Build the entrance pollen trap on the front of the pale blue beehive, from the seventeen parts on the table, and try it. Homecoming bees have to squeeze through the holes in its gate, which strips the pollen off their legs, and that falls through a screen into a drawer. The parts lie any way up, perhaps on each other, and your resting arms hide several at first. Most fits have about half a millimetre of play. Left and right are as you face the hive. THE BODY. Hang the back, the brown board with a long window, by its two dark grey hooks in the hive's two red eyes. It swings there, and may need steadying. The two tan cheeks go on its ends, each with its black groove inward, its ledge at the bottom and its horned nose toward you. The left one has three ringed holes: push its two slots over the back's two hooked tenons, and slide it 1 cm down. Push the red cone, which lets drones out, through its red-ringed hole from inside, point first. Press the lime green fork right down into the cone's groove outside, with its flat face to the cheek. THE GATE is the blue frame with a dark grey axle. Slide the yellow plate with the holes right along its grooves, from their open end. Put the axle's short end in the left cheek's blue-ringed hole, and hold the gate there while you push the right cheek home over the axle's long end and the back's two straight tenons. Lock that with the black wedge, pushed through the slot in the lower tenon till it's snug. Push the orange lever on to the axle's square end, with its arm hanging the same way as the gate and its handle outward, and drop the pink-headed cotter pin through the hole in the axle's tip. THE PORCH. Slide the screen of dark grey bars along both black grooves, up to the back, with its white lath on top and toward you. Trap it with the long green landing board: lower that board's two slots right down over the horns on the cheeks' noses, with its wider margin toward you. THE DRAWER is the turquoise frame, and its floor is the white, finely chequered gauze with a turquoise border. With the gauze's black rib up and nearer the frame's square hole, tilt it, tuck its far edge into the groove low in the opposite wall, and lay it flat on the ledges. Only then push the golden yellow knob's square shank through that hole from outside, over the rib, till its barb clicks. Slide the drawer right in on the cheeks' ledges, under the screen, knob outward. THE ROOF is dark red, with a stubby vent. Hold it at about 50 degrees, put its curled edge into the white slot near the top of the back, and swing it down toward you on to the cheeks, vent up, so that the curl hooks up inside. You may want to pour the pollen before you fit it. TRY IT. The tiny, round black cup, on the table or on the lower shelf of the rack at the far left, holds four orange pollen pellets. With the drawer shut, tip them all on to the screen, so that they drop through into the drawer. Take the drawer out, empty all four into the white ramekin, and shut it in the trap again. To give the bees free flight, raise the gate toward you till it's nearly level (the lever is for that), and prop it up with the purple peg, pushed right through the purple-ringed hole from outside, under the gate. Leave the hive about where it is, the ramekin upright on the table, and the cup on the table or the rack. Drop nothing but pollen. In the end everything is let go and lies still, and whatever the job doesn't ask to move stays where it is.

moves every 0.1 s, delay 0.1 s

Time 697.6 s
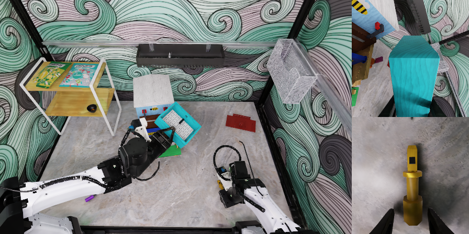C550 R555725323490597520593502536046 L497650358555513583543411485039

R501499502
R502500501
R502500501
R502500501
hold
R501500500500500499460
R501499500500500500460
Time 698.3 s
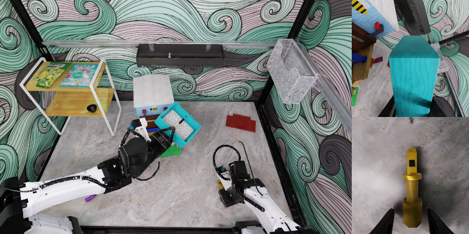C550 R555725323491597521593501536026 L497650358555512583543411485039

R501499500500500500474
R500499500500500500479
R500499500500500500479
R500499500500500500479
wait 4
R500495501
R500490501
R500480501
R500471502
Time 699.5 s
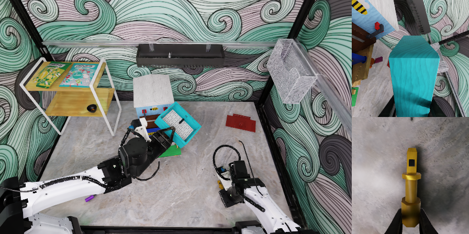C550 R555722323491597521593501536021 L497650358555512583543411485039

R500472501
R500478498
R501489495
R501495495
R500497498
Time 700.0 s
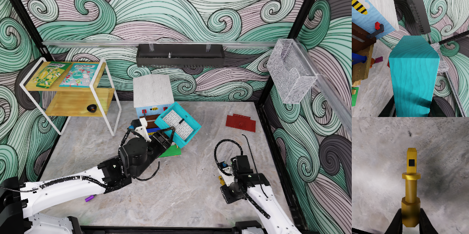C550 R555716323491598520593501536021 L497650358555512583543411485039

R499497500
R500496502
R500496503
R500497503
R499498503
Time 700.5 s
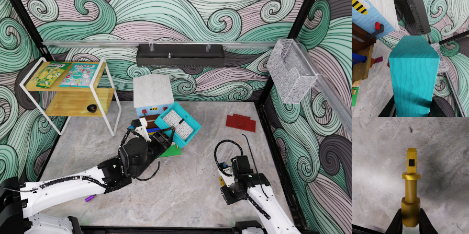C550 R555715323491598520593501536021 L497650358555512583543411485039

hold
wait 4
R499499500500496501490 L502505497499503501490
R497498500500493501490 L504511495498507502490
R494496500500486502490 L506520490496514504490
R491495498499481504490 L508525485494520505490
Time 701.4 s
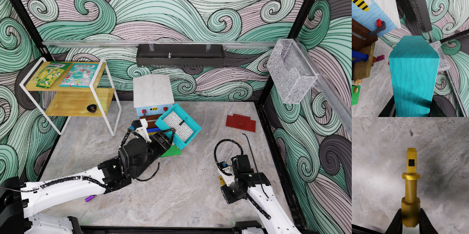C550 R555714324491597521591500541021 L498654358558515580544411486039

R489495497499477506490 L509527479493524505490
R488496495499475506490 L510527473492526506490
R486495494499474507490 L509529468491528506490
R485495494499474507490 L507531465490529506490
R485494495500474508490 L504531462490529505490
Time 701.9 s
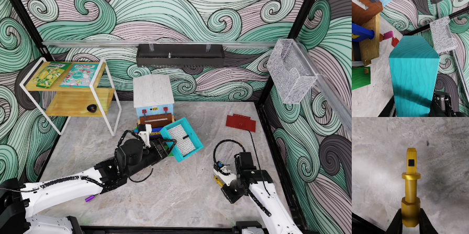C550 R553711325481596519578503563021 L499665351576526560544412483039

R485494494501474508490 L502530459489529504490
R486493494502474509490 L499527456488529503490
R485492494503474509490 L497524455488529502490
R485491495503474509490 L494522453487529500490
R484491494504474510490 L492520451486529499490
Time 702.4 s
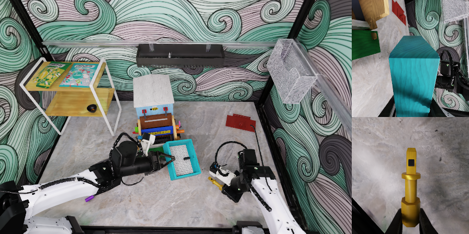C550 R550708325470594517556503583021 L497676339589535530541410483039

R484490494505474510490 L493516455487526499490
R484489494505474511490 L493511460489522499490
R483488494506474511490 L496506471493516499490
R483487495507474511490 L497504479495511500490
R483487494509474512490 L498503486496508500490
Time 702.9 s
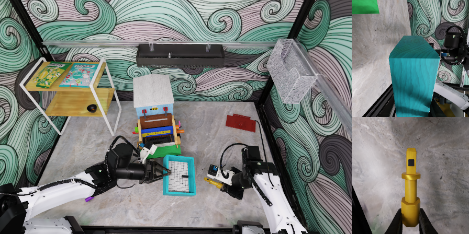C550 R547703327457589516528496596021 L495680329594534507535408485039

R483486494509474512490 L498503490497505501490
R483486494509477512490 L498503491497504501490
R482487494507480511490 L498504492497504502490
R485490493504485510490 L499503493498503502490
R485493493501490508490 L499503495498502501490
